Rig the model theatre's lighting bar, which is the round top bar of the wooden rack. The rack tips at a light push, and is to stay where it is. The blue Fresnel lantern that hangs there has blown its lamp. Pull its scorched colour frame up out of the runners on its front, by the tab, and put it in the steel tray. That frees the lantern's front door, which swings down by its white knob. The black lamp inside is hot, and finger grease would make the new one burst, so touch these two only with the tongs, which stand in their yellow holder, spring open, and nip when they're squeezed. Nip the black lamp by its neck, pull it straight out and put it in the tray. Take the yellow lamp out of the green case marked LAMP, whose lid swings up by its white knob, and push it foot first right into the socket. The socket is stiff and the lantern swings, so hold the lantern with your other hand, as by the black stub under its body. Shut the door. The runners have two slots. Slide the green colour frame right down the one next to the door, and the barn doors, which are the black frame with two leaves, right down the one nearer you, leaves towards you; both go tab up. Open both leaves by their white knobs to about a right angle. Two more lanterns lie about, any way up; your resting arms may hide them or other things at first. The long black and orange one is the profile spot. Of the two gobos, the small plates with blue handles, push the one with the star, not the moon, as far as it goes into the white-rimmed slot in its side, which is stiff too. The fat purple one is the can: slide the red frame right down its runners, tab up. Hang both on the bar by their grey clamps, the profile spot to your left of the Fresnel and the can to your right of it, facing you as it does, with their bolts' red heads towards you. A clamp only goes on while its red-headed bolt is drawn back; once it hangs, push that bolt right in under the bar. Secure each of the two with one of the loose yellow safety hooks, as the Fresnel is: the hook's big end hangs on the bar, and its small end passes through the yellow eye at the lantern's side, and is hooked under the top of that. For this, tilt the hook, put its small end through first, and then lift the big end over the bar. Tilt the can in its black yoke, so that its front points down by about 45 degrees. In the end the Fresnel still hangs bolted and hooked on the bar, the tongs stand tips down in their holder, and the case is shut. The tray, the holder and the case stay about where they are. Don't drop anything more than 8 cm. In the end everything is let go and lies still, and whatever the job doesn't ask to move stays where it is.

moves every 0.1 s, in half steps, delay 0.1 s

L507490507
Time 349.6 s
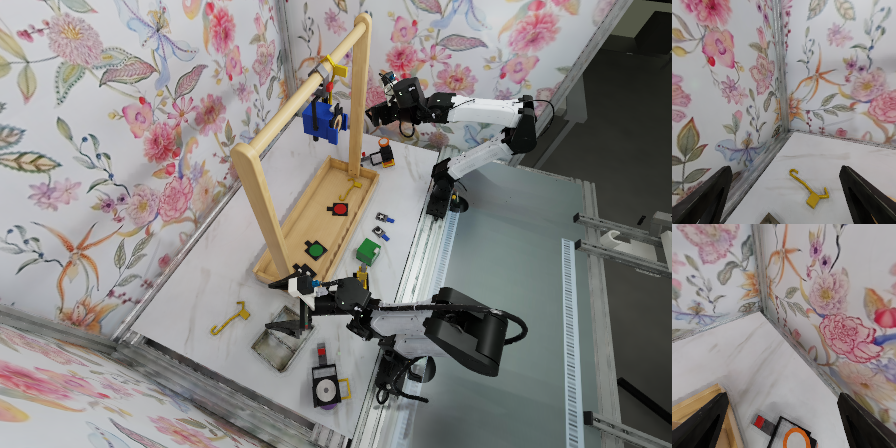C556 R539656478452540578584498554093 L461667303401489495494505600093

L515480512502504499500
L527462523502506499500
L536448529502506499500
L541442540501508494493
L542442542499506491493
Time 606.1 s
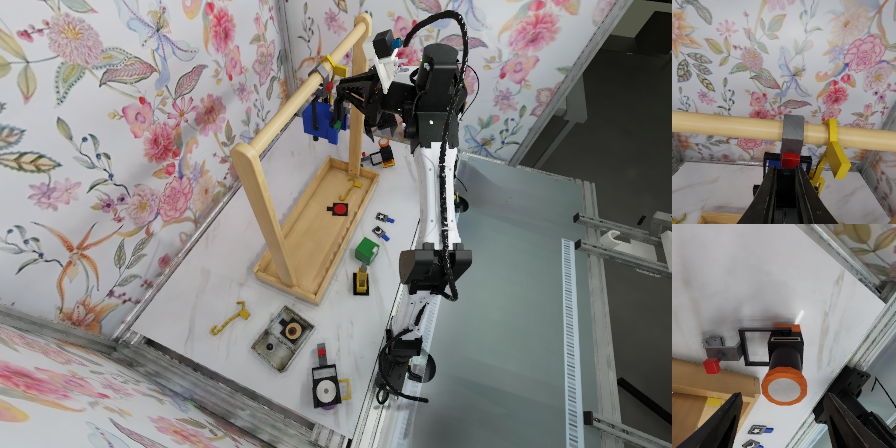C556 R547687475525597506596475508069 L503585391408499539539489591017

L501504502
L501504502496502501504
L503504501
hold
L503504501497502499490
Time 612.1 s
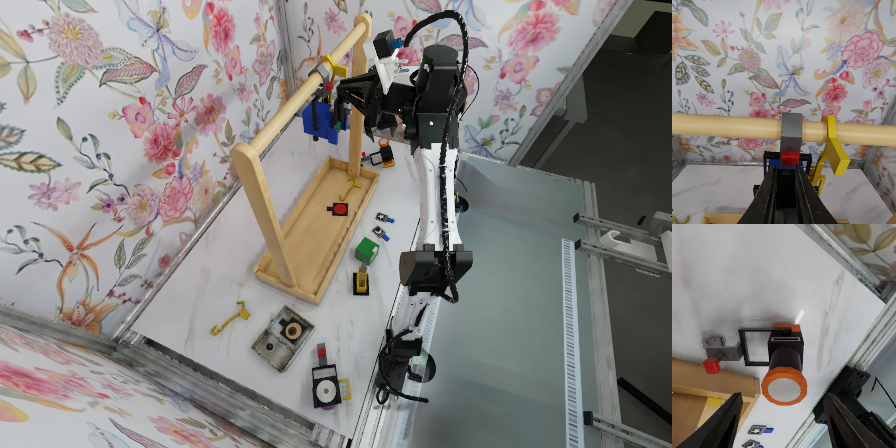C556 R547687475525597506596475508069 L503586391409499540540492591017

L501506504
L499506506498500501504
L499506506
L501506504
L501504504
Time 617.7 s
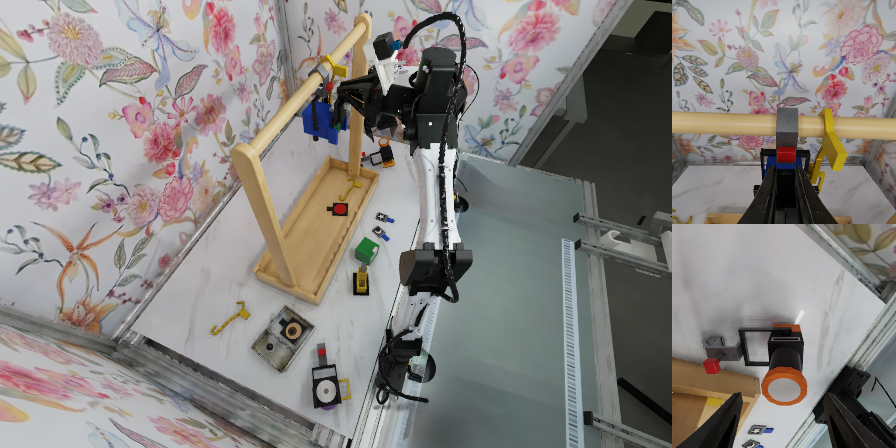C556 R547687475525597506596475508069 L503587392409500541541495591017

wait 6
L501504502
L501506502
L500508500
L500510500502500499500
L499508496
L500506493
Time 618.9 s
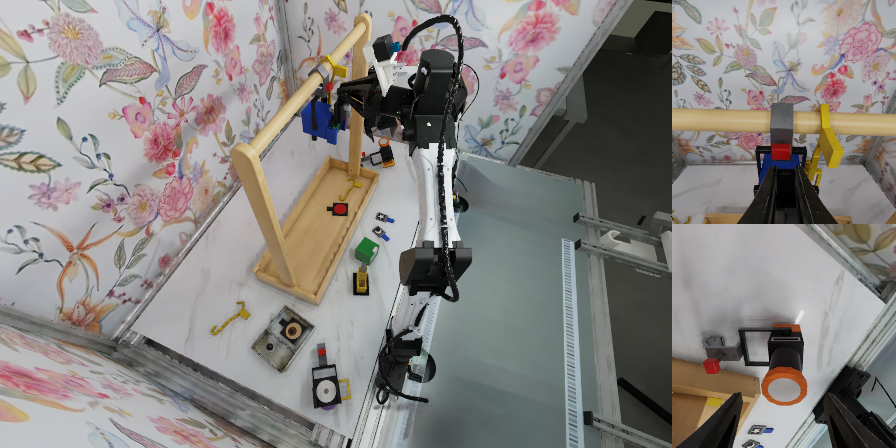C556 R547687475525597506596475508069 L503589394409500541541495591017

L499508488
L500508486
L498498479
L501490476509498499500
L499488474509498499500
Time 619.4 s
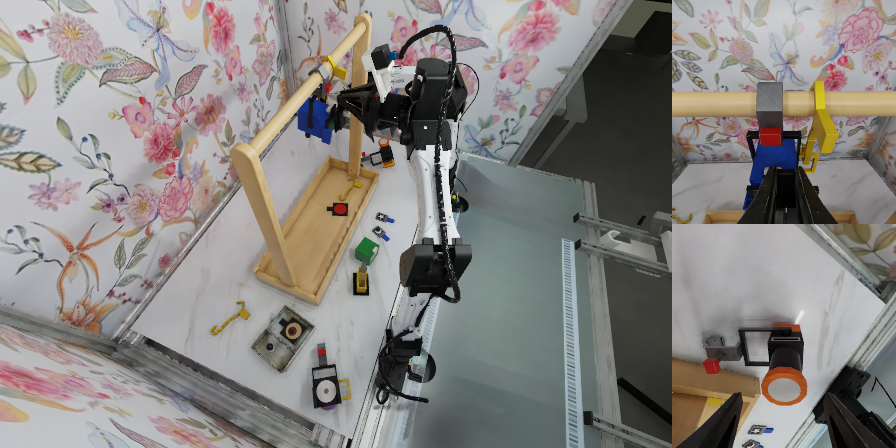C556 R547687475525597506596475508069 L503595396409501541541498591017

L499490474509498499500
L498496475509500499500
L499496477509500499500
L499494477509500499500
L499492477511498498500
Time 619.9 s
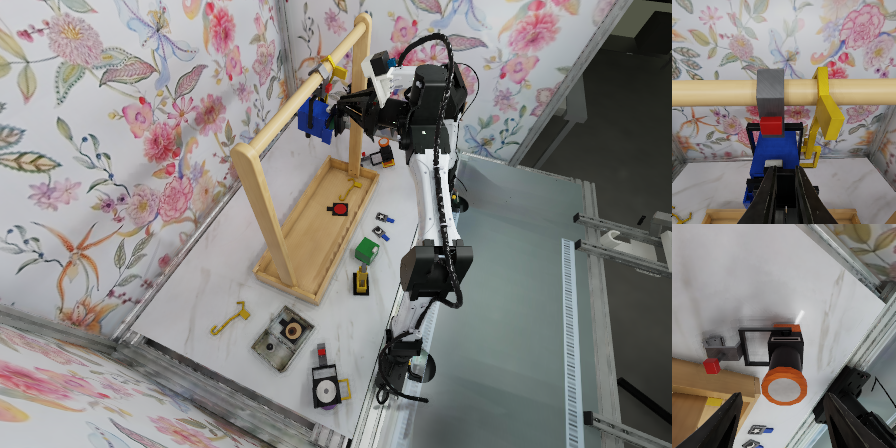C556 R547687475525597506596475508069 L503598396409501541541499591017

L499494477509498499500
L499494477509498499500
L499496477509500499500
L499494477509500499500
L501492476509500499500
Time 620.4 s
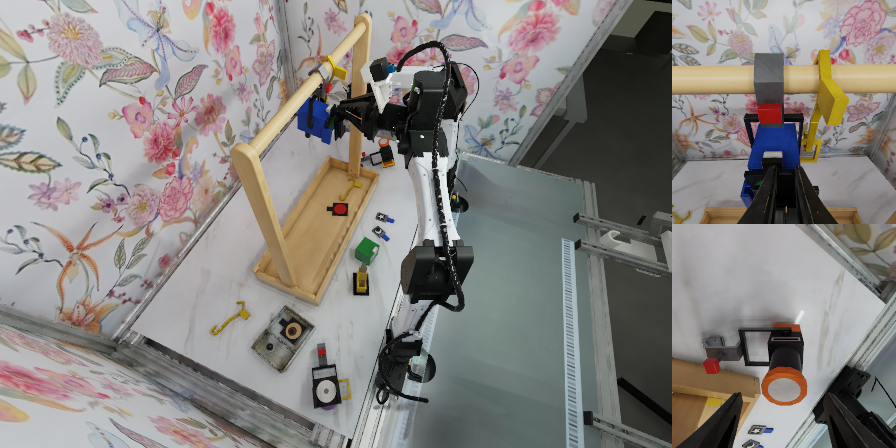C556 R547687475525597506596475508069 L503601395409502541541499591017

L501486476512498499500
L499482477512498499500
L499480477509498499500
L499480477509498499500
L500480478509500499500
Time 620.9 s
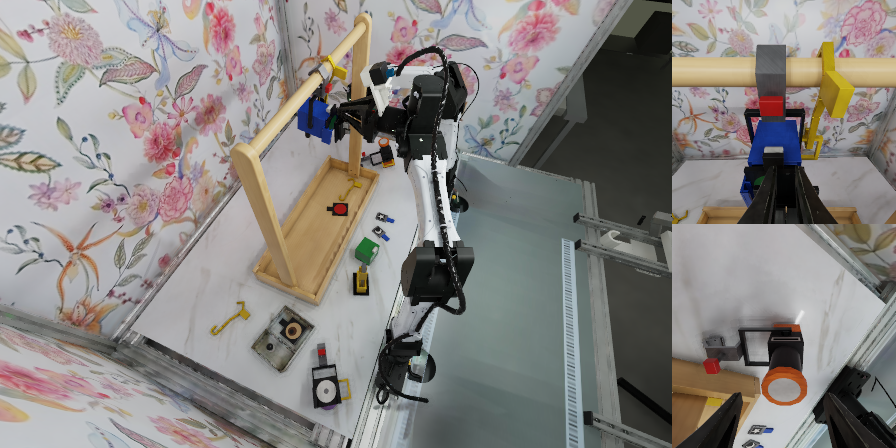C556 R547687475525597506596475508069 L503602395409501541541498591017

L499480477507500500500
L499480477507500500500
L499482477507498500500
L499480477506498498500
L500482478506498498500
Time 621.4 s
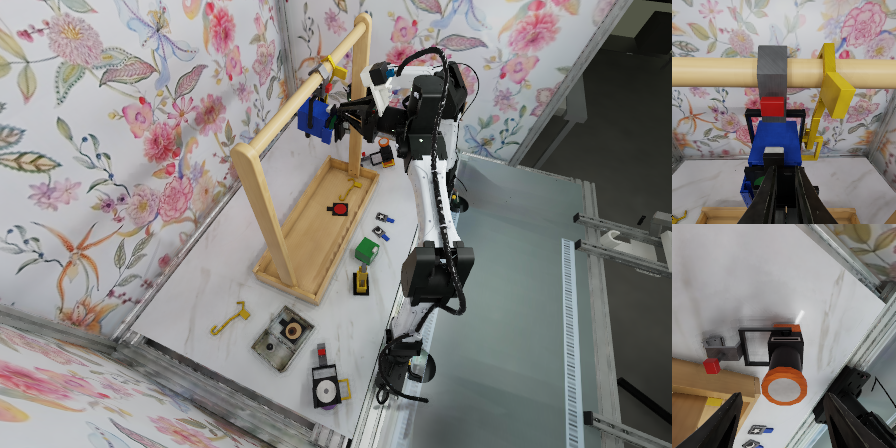C556 R547687475525597506596475508069 L503602395409501542541497591017

L500482478506498498500
L500482478
L498480479
L498482479
L498480479
L500480478
L500482478
L500480478
L498480479
L498480479
L498480479
L500480478
L500480478
L498480479
L498480479
L498480479
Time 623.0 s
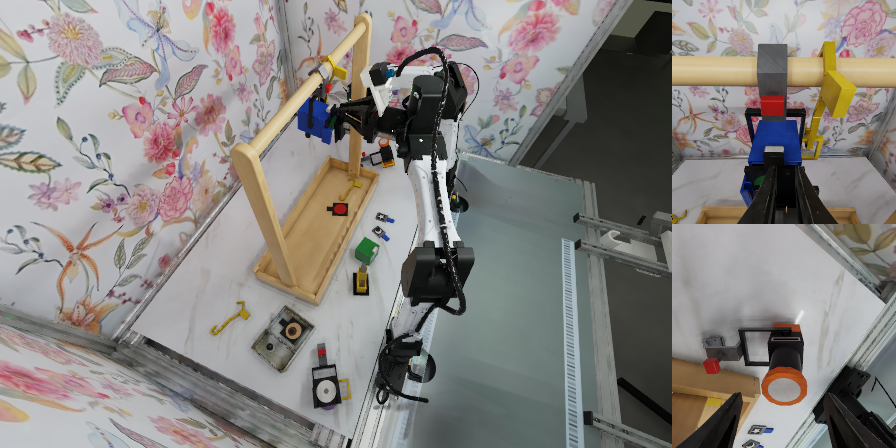C556 R547687475525597506596475508069 L503602395409501541541497591017

L501470483507500500500
L499458484507500500500
L500450486507500500500
L499452491
L499470503
L499486513492498498500
L498494516490498499500
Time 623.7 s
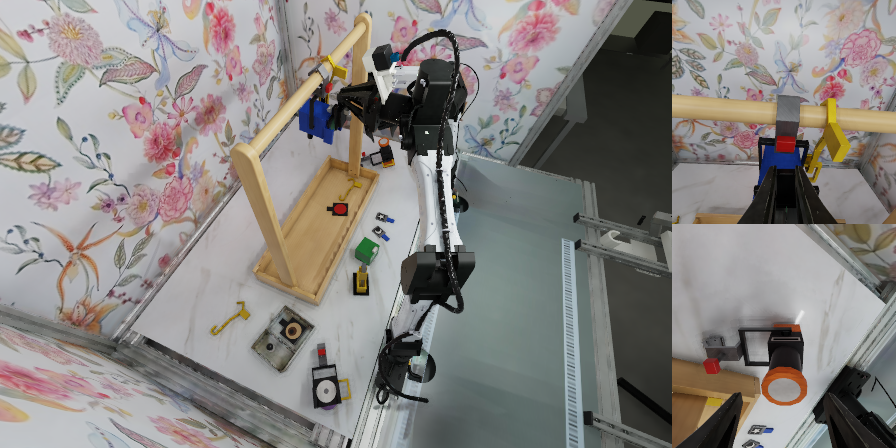C556 R547687475525597506596475508069 L503590393409498542542490590017

L499492513490498499500
L498494508490498499500
L499492506493498500500
L499502503493500500500
L501510504493500500500
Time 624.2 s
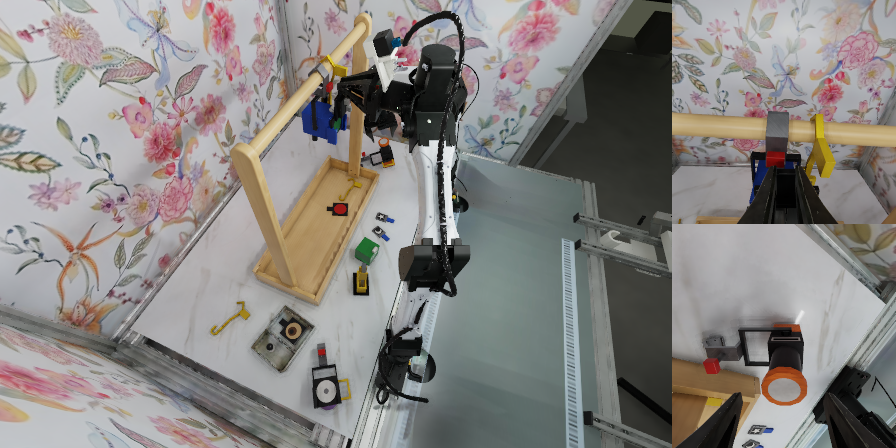C556 R547687475525597506596475508069 L503586395409498542542491591017

L499512506493500500500
L499510506
L498510504
L501508504
L501508504
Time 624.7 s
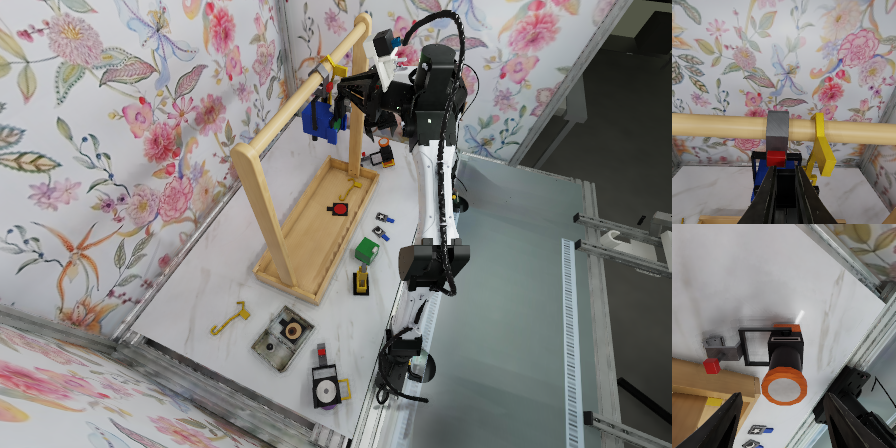C556 R547687475525597506596475508069 L503587395409499542542493591017

L501508504
L501508504
L501508504
L501508504
L499508506
L498506504
L499504503
L499504503
hold
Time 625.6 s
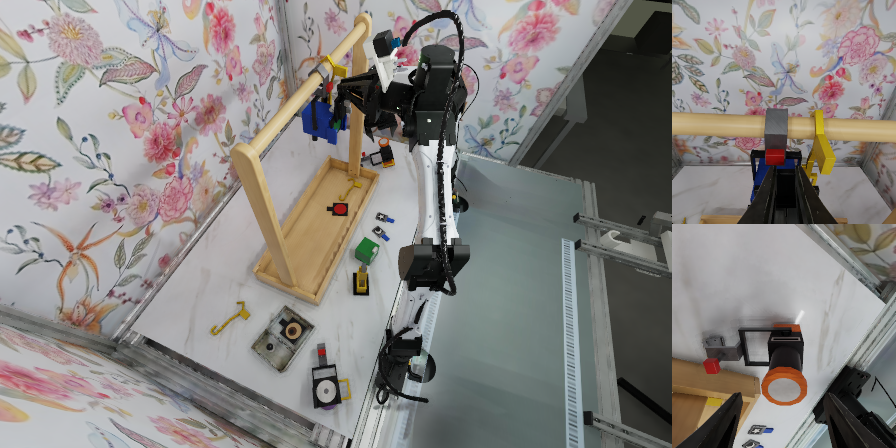C556 R547687475525597506596475508069 L503588395409499542542494591017

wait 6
L499502496
L499500488498500504500
L499500488
L500490478
L500482471501500504500
L501476468
L501472468507500503500
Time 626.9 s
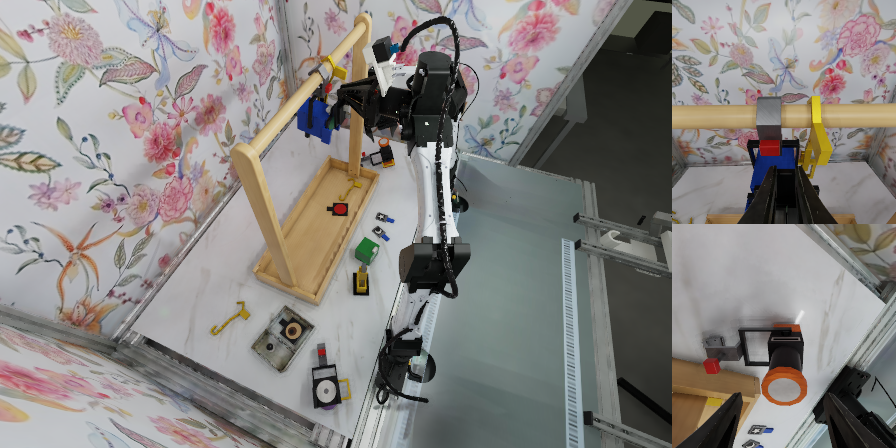C556 R547687475525597506596475508069 L503591396409500542542500591017

L498470472508500502500
L501474476508500502500
L499476477508500502500
L499476477508500502500
L499476477507500500500
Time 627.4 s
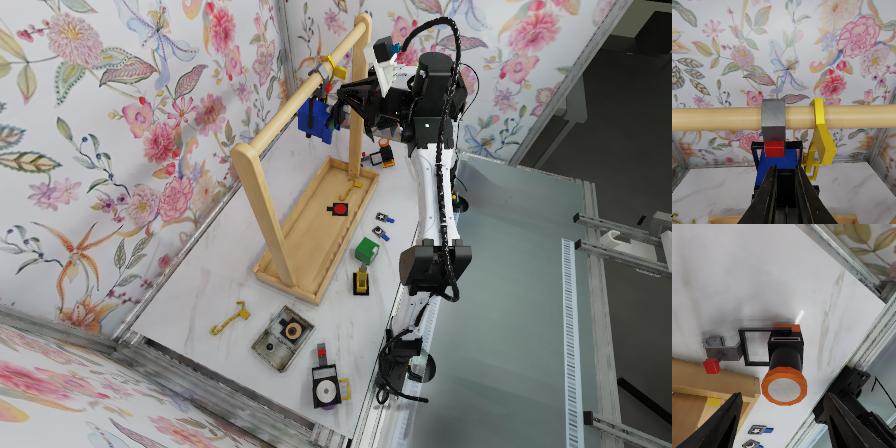C556 R547687475525597506596475508069 L503591395409499542542500591017

L499476477507500500500
L499476477507500500500
L499476477507500500500
L499476477507500500500
L499476477507500500500
L500478478507500500500
L499482481507500500500
L499490491
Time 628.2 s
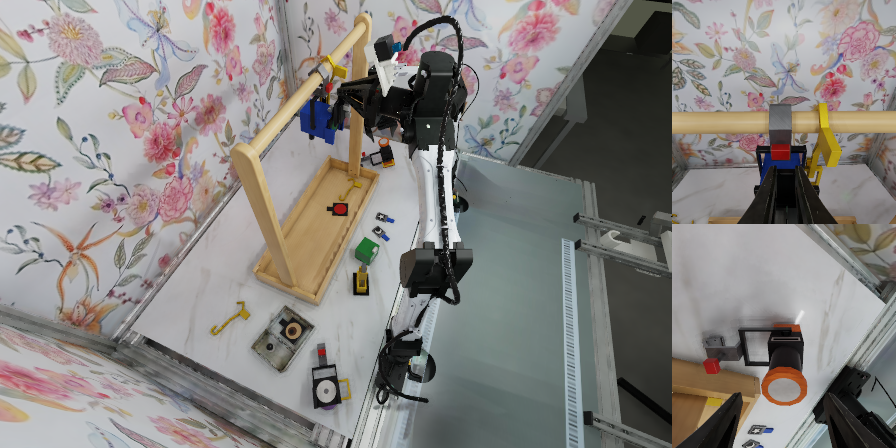C556 R547687475525597506596475508069 L503588392409498542542498591017

hold
L499504503
L499504503
L499504506
L499504506
L501504504
L499504503
L499504506
L501504504
L499504506
L499504506
L499504506
L499504506
L499504506
L501504504
L501504504
L499506503
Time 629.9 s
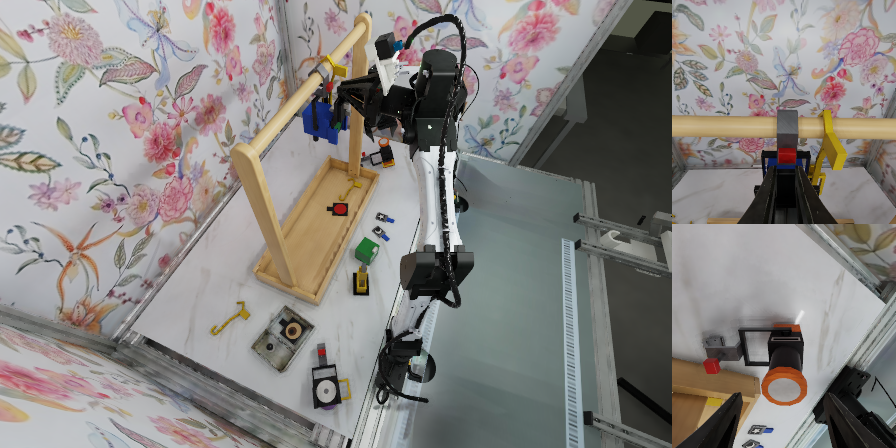C556 R547687475525597506596475508069 L503587392409498542542496591017

L498506504
L501506504
L499504503
L499504503
L499504503
L499504503
L499504503
L499504503
L499504503
L499504503
L499504503
L499504503
L499504503
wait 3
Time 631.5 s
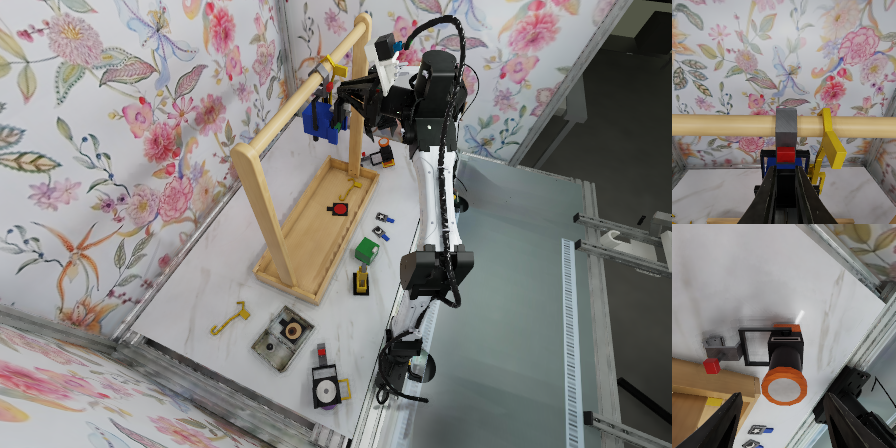C556 R547687475525597506596475508069 L503587392409498542542496591017

hold
hold
L500500500498502497500
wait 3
L498504504
hold
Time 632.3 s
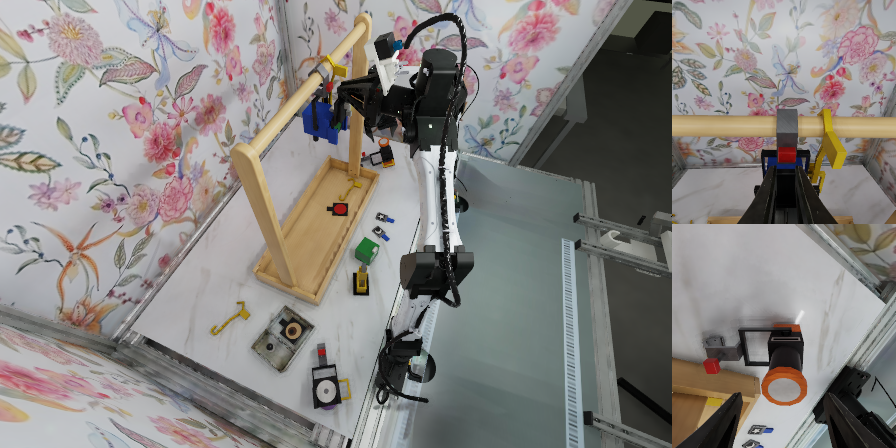C556 R547687475525597506596475508069 L503587392410499543543497590017

hold
L500500500499500498490
hold
L500498500500500500504
hold
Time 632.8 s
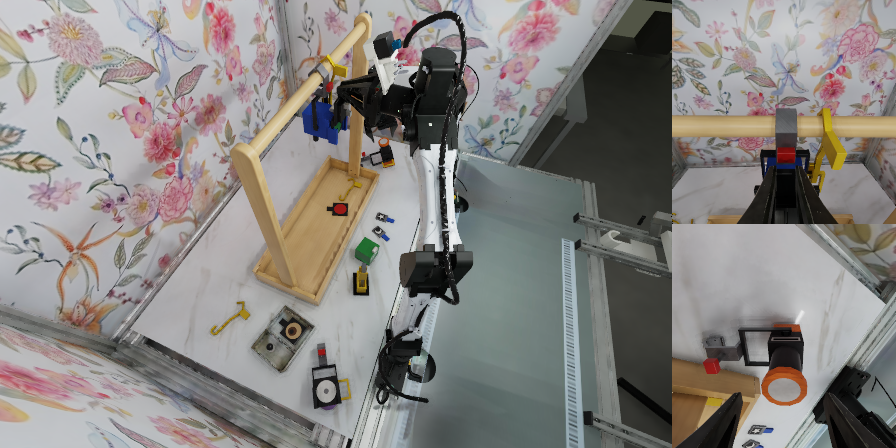C556 R547687475525597506596475508069 L503587392410500543543497590017

L500504500
L500506500500500500490
L498510501
L499508498500500500504
L499506496
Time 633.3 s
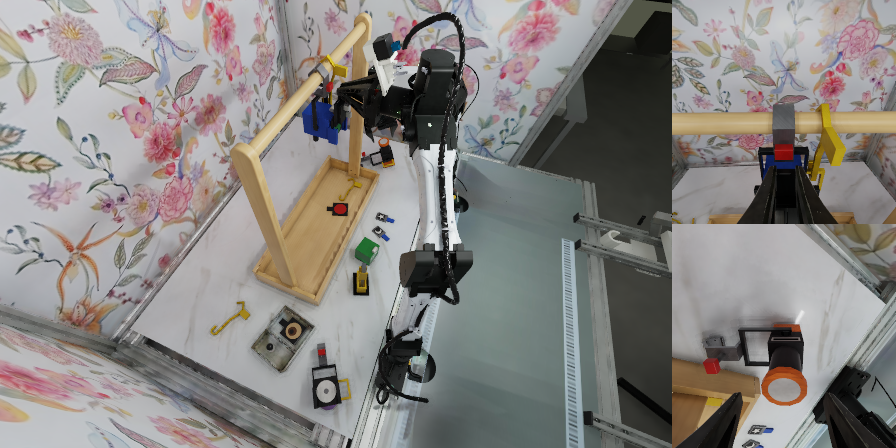C556 R547687475525597506596475508069 L503589393410501543543498590017

L500506493
L502508492503500501490
L501506487
L501494483509500499504
L501488480512500499500
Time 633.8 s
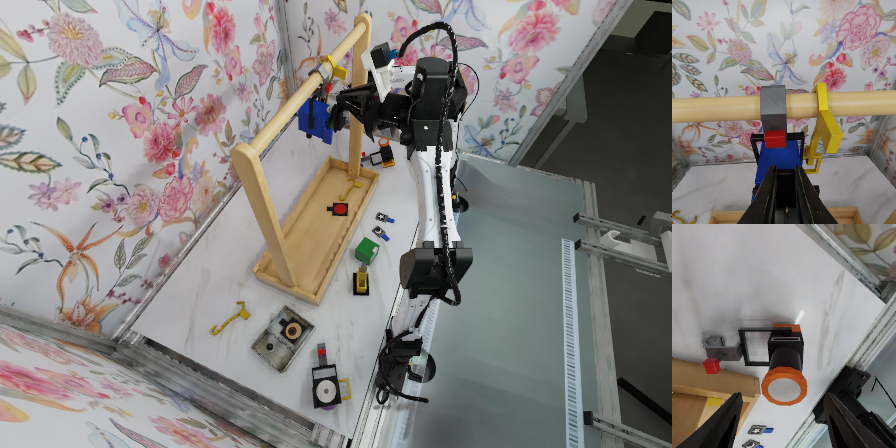C556 R547687475525597506596475508069 L503594395410502543543502590017

L500490478512500499500
L500492478510500501490
L501492480510500501490
L499494481510500501504
L501492483510500501500
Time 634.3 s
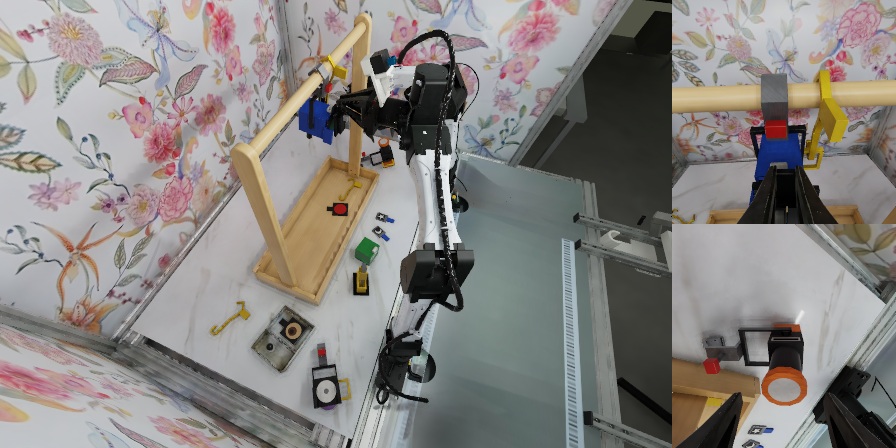C556 R547687475525597506596475508069 L503597394410502543543501590017

L501494483510498501500
L499494481510498501490
L499494481510498501490
L499494481510500501504
L499492481510500501500
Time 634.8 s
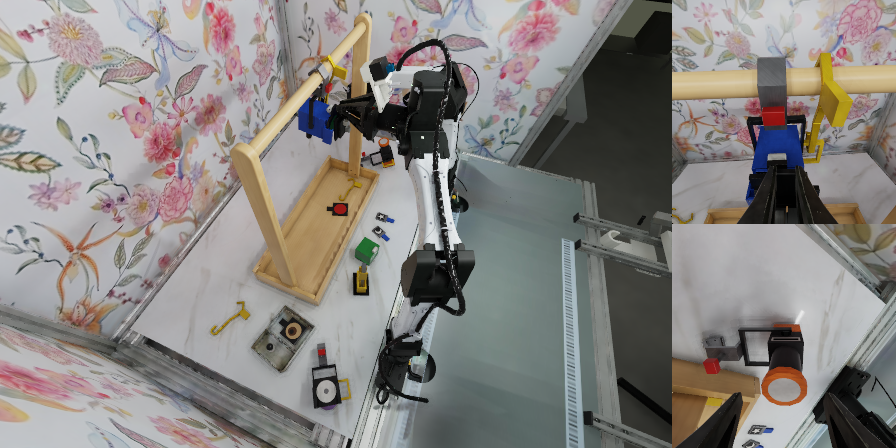C556 R547687475525597506596475508069 L503600395410502544544501590017

L501492480510500501500
L499486481510498501490
L499482481508498502490
L499480481508498502504
L501482483508498502500
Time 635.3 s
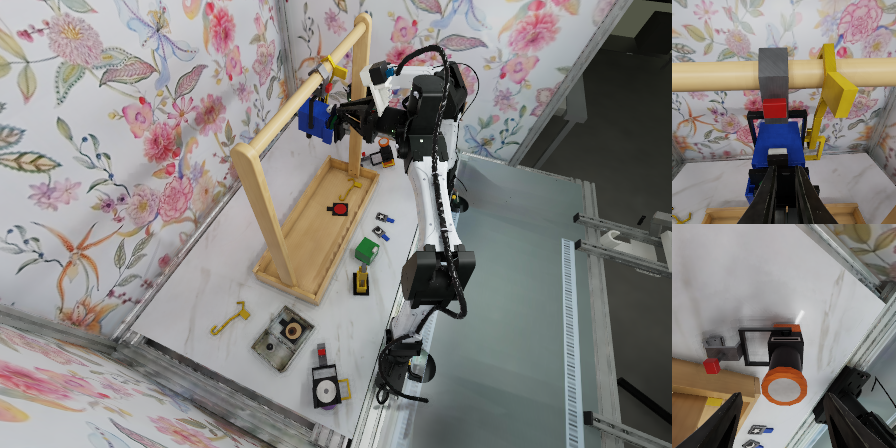C556 R547687475525597506596475508069 L503601394410502544544500590017

L501484483507498500500
L501484483506500501490
L501484483506500501490
L501484483506500501504
L499484481506498501500
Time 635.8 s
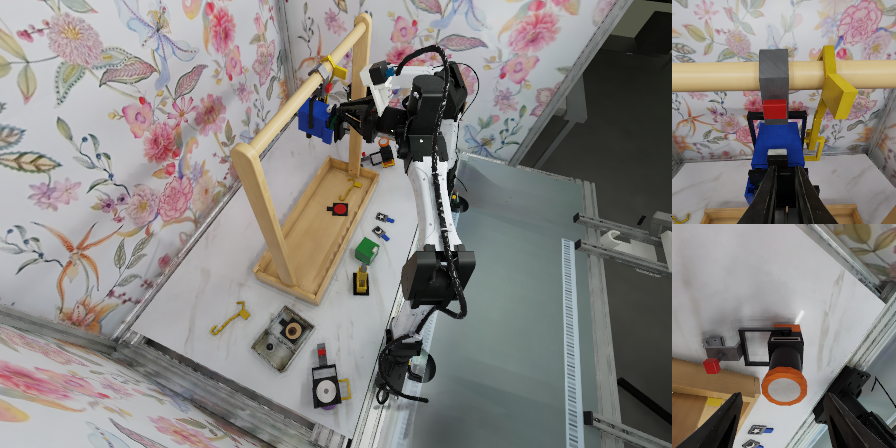C556 R547687475525597506596475508069 L503601394410501544544499590017

L499484481506498501500
L499484481506498501490
L499484481506498501490
L499484481506498501504
L501484483506500501500
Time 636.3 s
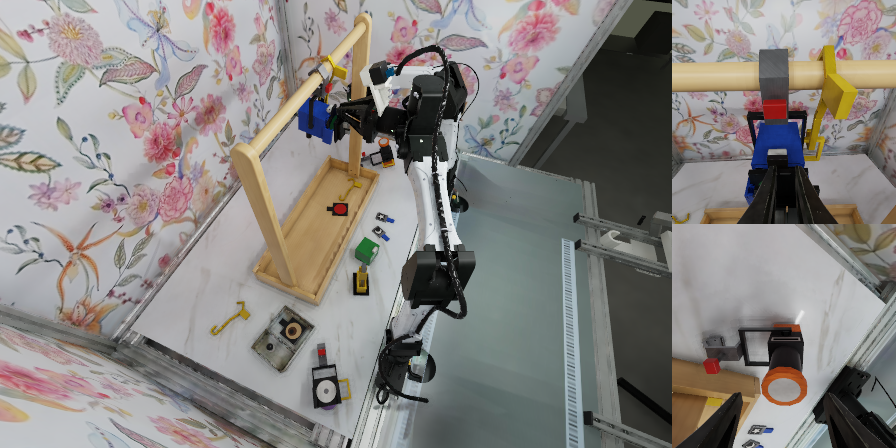C556 R547687475525597506596475508069 L503601394410501544544499590017

L501484483506500501500
L501484483506500501490
L499484481506498501490
L499484481506498501504
L501484483
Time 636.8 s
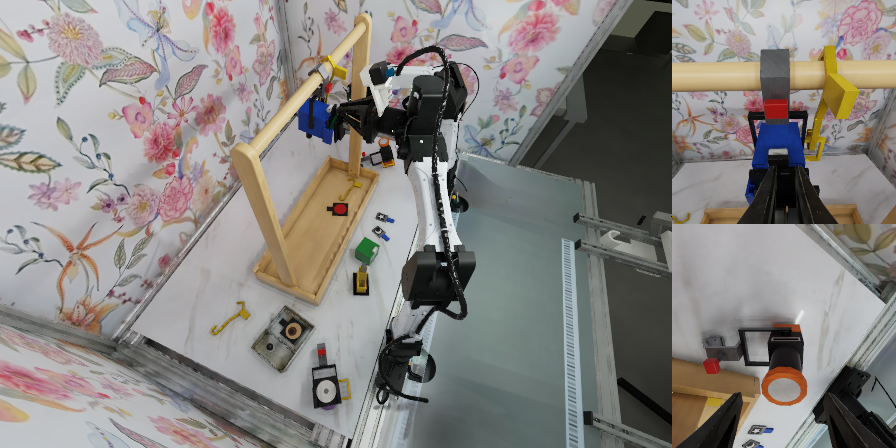C556 R547687475525597506596475508069 L503601394410501544544499590017

L500486486
L501490487503500501490
L499490488
L499490488503498501504
L499490488
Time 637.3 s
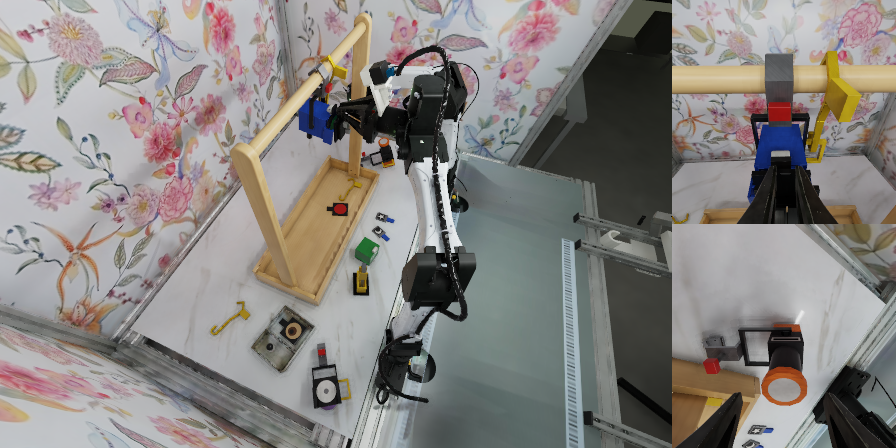C556 R547687475525597506596475508069 L503600394410501544544498590017

L499490488
L501480490503500501490
L500470493
L500460493503500501504
L499458496
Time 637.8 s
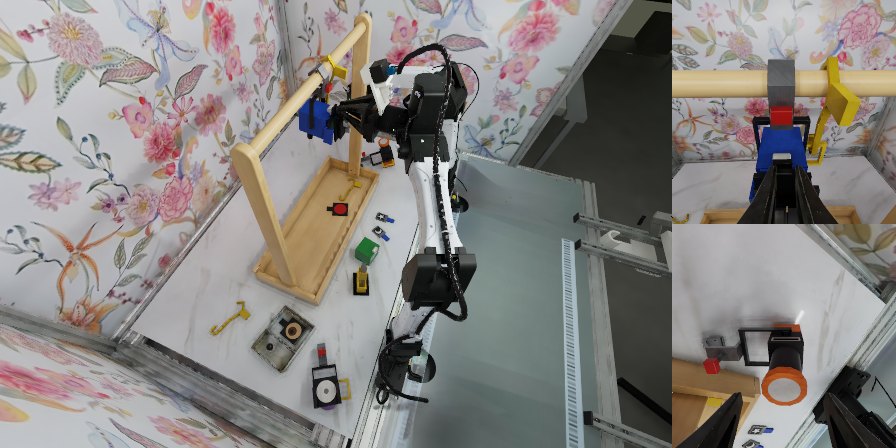C556 R547687475525597506596475508069 L503598393410500544544497590017

L498470504
L498484511493498500490
L498488511491498501490
L497488509491498501504
L497488507493498500500
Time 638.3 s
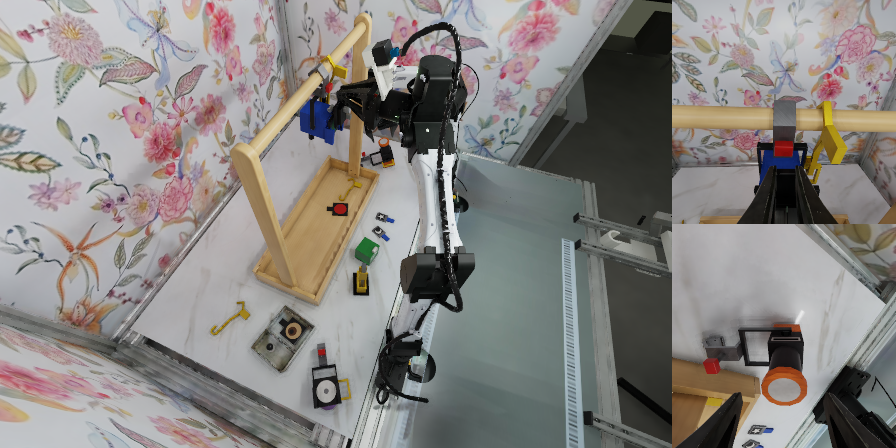C556 R547687475525597506596475508069 L503589393410499544544494589017

L497488507493498500500
L499498506493498500490
L499508506493498500490
L499514506493498500504
L500512507493498500500
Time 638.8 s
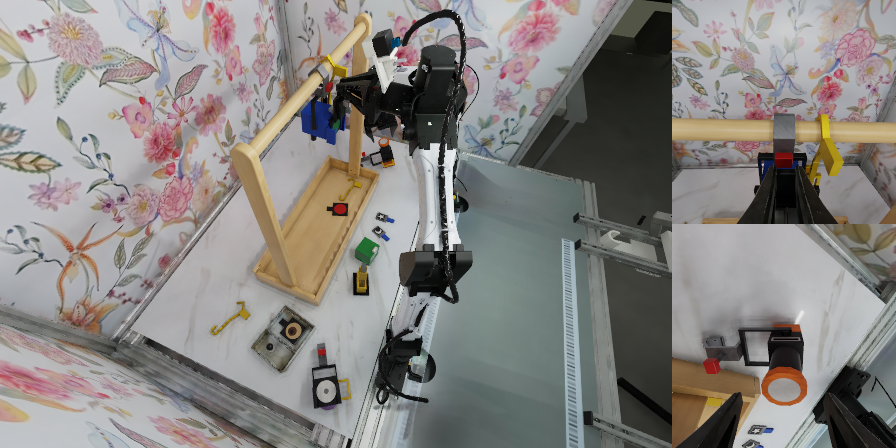C556 R547687475525597506596475508069 L503586393410499544544495590017

L498510508
L498510508496498501490
L499508506
L499508506497498499504
L499508506
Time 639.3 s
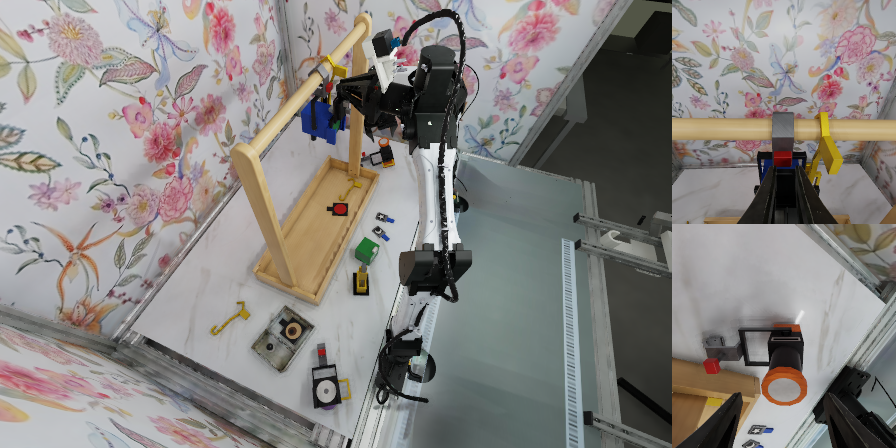C556 R547687475525597506596475508069 L503586393410500544544496590017

L499508506
L499506506498498501490
L499506506
L499506506498498501504
L499506506
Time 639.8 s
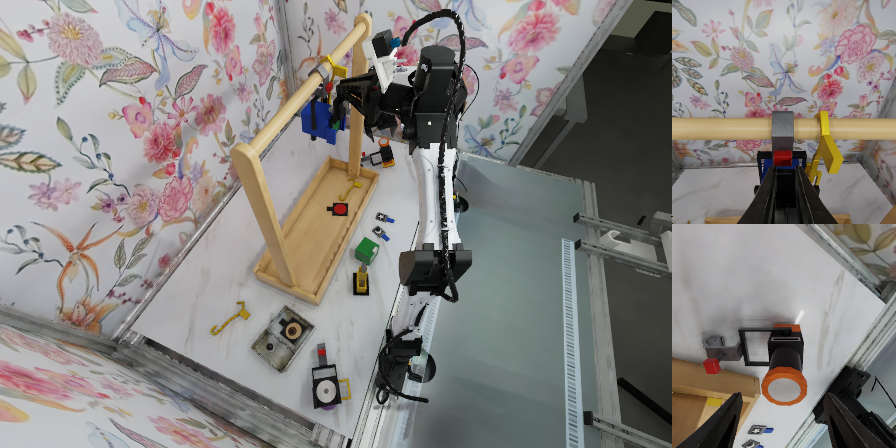C556 R547687475525597506596475508069 L503587393410500544544496590017

L499506506
L499506506498498501490
L499506506
L499506506498498501504
L499506506
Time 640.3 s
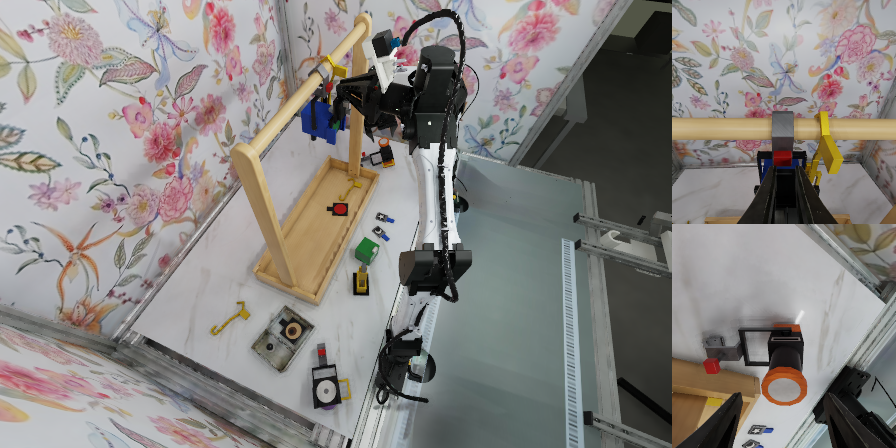C556 R547687475525597506596475508069 L503587393410500544544496590017

L499506506
L499508506498498501490
L499508506
L499506503497500499504
hold
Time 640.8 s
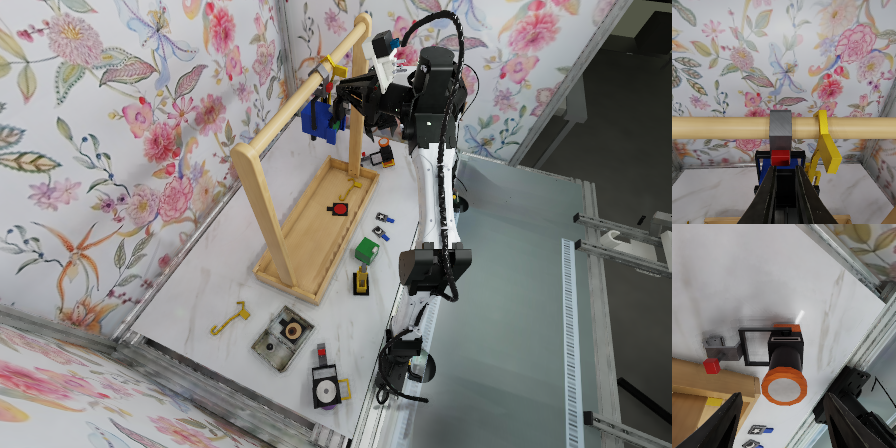C556 R547687475525597506596475508069 L503587394410500544544496590017

hold
L499500498500500500490
L499500496499498503490
L500500493501498504504
L501500490
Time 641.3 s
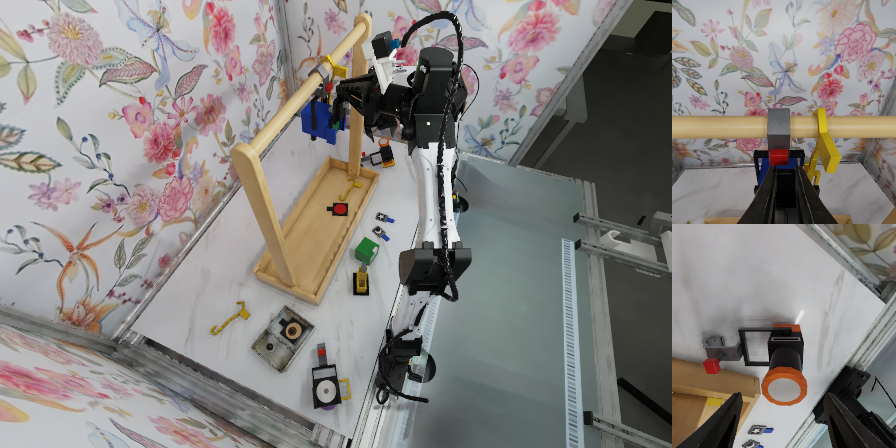C556 R547687475525597506596475508069 L502589395410500543543498590017

L501488480503498505500
L502482474506498506490
L503476472507498507490
L503472472509498506504
L503468472509498503500
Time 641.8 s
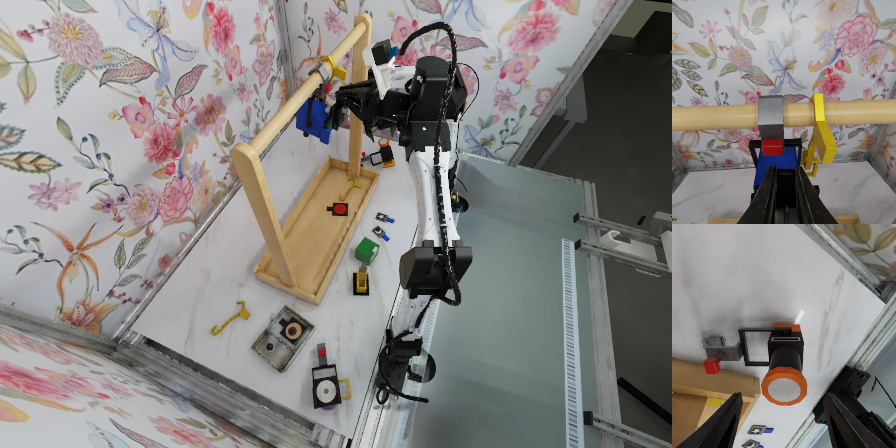C556 R547687475525597506596475508069 L502592395410498543543502590017

L504468473510498501500
L502472474510500501490
L503472476510500501490
L503472476510500501504
L503474476507500500500
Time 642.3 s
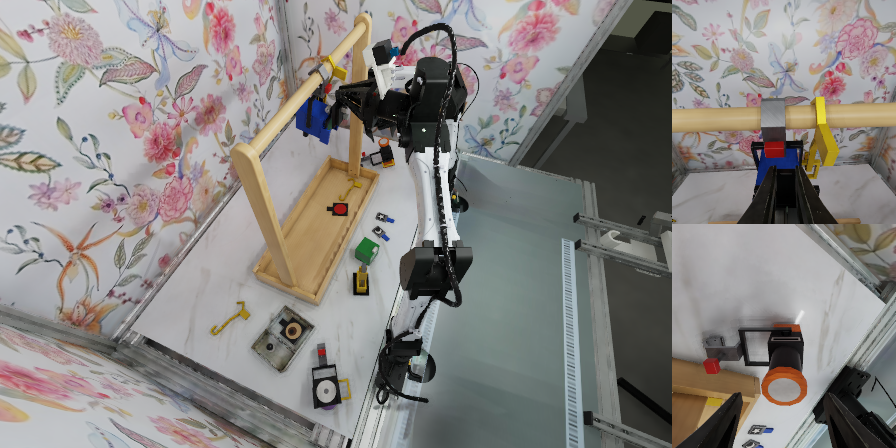C556 R547687475525597506596475508069 L502591395409497542542501591017

L503474476507500500500
L503474476507500500490
L503474476507500500490
L503474476507500500504
L503474476507500500500
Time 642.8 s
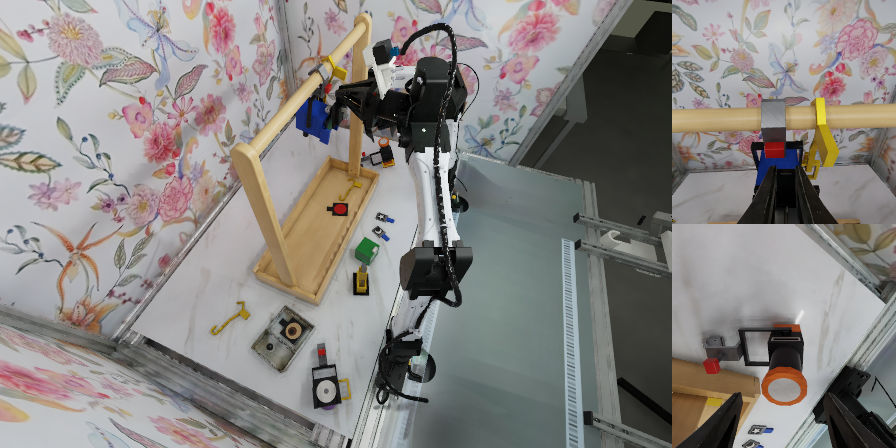C556 R547687475525597506596475508069 L502591395409497542542501591017

L503476476507500500500
L504480481506500501490
L502488489
L502498499500500500504
L502504506
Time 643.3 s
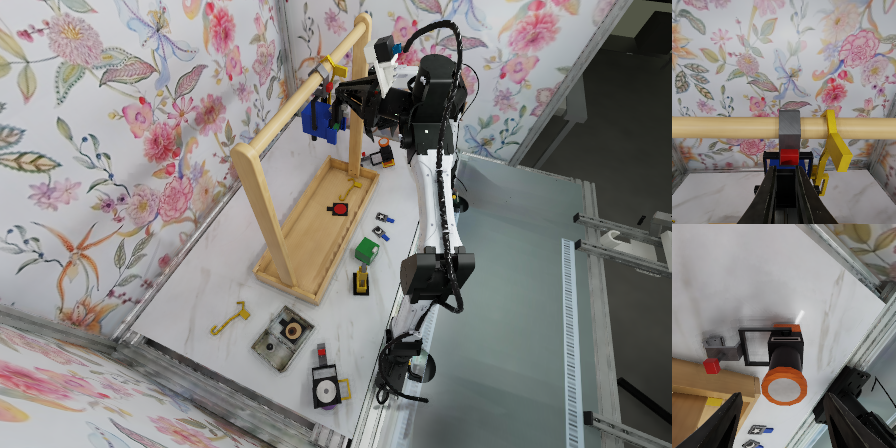C556 R547687475525597506596475508069 L502587391409495542542497591017

L502504506
L503504508497502499490
L503506508
L503508508497502499504
L504508509
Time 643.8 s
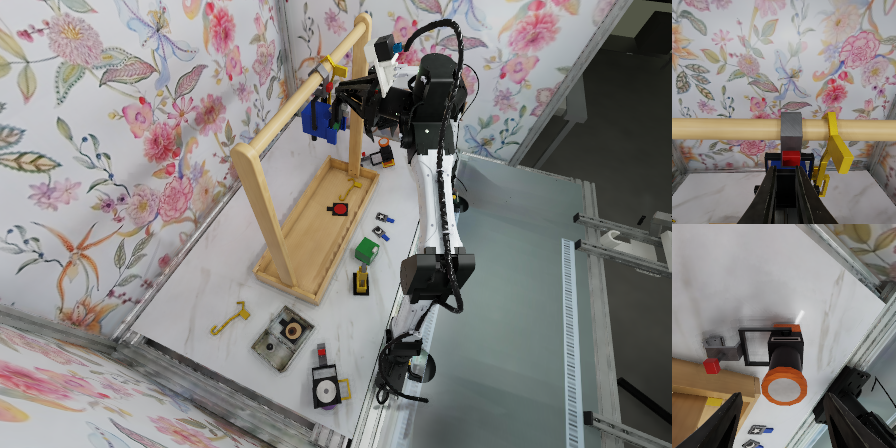C556 R547687475525597506596475508069 L502587391409495541542497591017

L504508509
L504508509497502499490
L501508509
L501508509498502501504
L501508509
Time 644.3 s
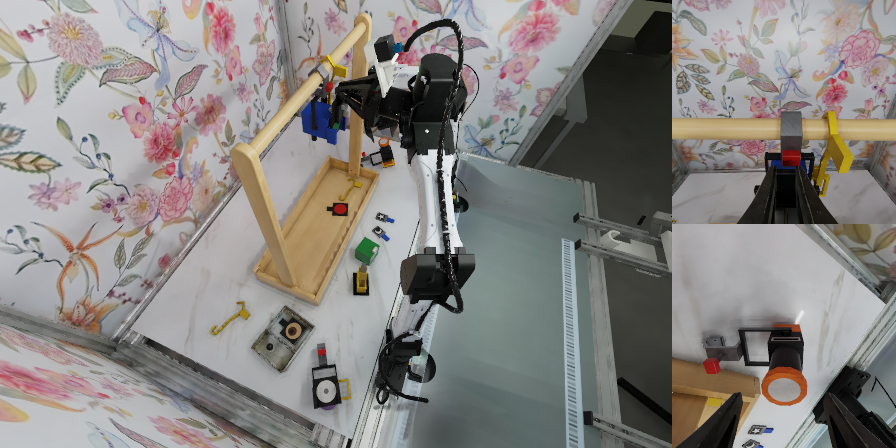C556 R547687475525597506596475508069 L502587391409495541542497591017

L504508509
L504508509497502499490
L504508509
L503508508497502499504
L503508508
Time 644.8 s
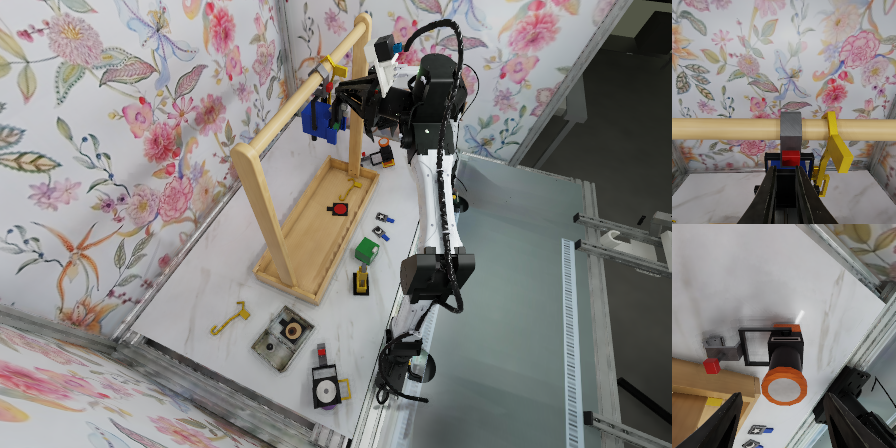C556 R547687475525597506596475508069 L502587391409495541542498591017

L503508508
L503508508499502498490
L503508508
L503508508497502499504
L503506508
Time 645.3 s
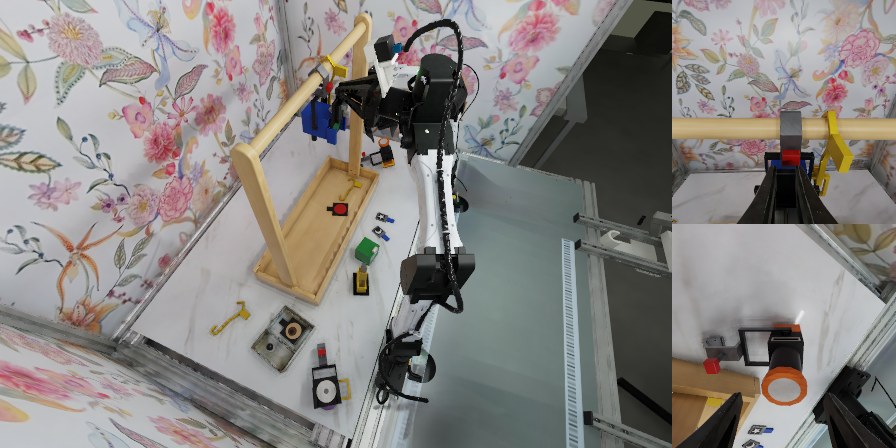C556 R547687475525597506596475508069 L502587391409495541542498591017

L503506508
L503506508500502500490
L504506509
L504506509500502500504
L503506508
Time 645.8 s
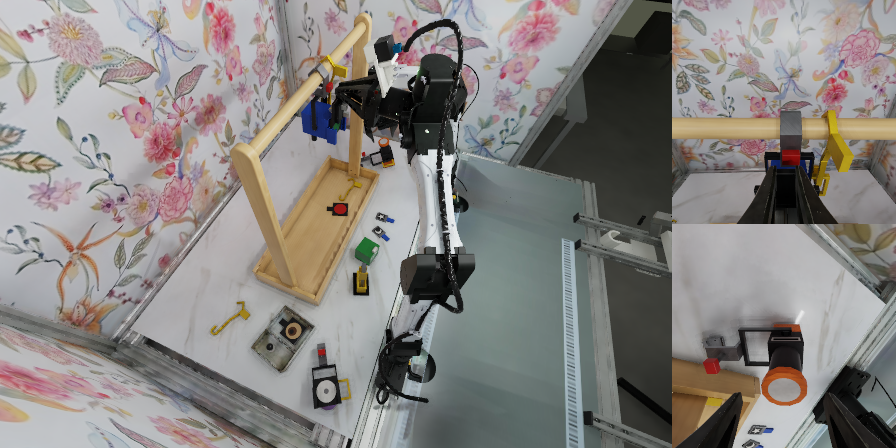C556 R547687475525597506596475508069 L502587391409495541542498591017

L503506508
L503506508500502500490
L503506508
L503506508500502500504
L503506508
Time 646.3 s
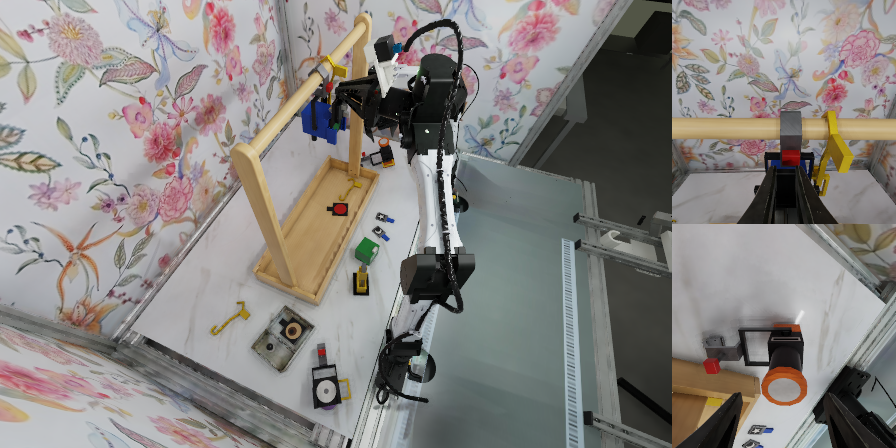C556 R547687475525597506596475508069 L502587391409495541542498591017

L503506508
L503506508500500500490
L500508507
L500508507497500499504
L500508507
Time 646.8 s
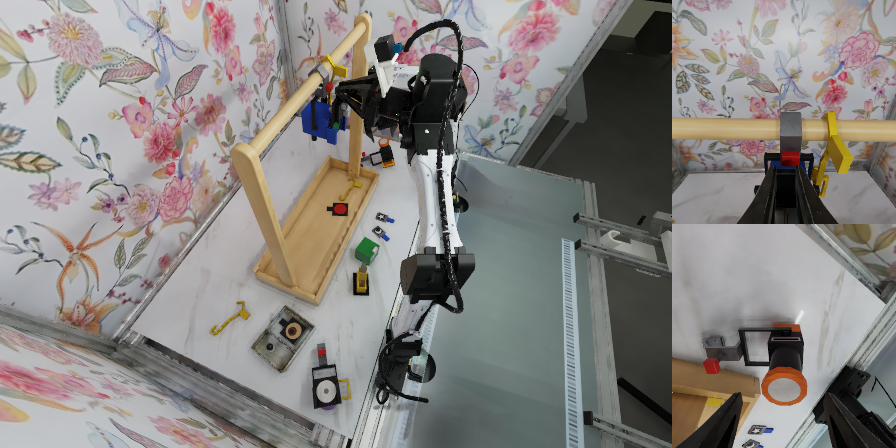C556 R547687475525597506596475508069 L502587391409495541542497591017

L500508507
L500508507497500499490
L500508507
L502508506497500499504
L500508507
